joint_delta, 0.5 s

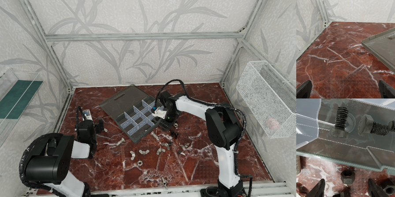R joints 29 120 90 -54 -3 -23, 360 -90 33, 6 12 -99, 80 -61 -2, 60. L joints -3 92 21 50 -18 -2, 384 342 81, 90 27 -35, 27 -96 -7, 93. Camera -120 36 816, 67 -3 -74, -5 -100 0

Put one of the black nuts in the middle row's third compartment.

R498506474540503490501
